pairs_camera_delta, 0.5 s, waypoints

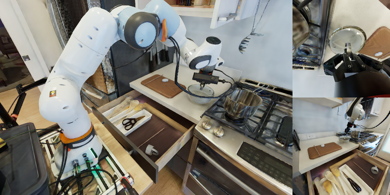R 377 -86 956, 17 54 82, -90 -25 35, 17. Camera 627, -3 -81 -58

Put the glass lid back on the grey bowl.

position x=+9 y=-2 z=+17 rotation rx=+1.3 ry=-0.3 rz=-2.0 grip=-17
